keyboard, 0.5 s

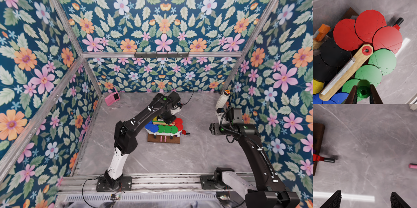R 362 688 376, -4 86 51, 100 1 5, 65. L 80 705 438, 20 97 13, 61 -2 -79, 18. Camera 883, 0 77 64, 100 0 0

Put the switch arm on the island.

R> x1 L> d27 f20 w8 q1 x13
